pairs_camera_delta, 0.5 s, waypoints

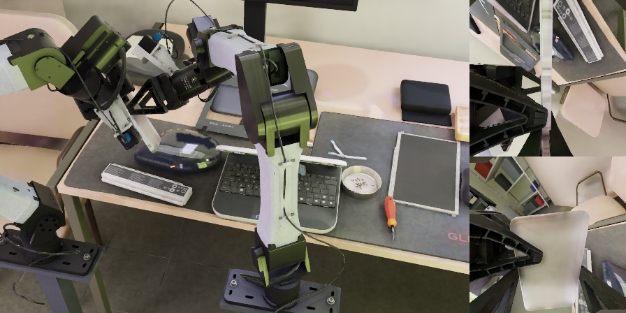R -187 -94 1043, -90 42 13, 8 -15 99, 87. L -213 -110 1023, 23 7 97, -83 53 15, 8. Camera 862, 0 -73 -68

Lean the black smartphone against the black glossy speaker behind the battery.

R: position x=+2 y=-2 z=+3 rotation rx=+0.6 ry=+0.4 rz=+0.2 grip=+5 | L: position x=-2 y=-5 z=-4 rotation rx=+0.1 ry=+0.4 rz=-0.8 grip=-8
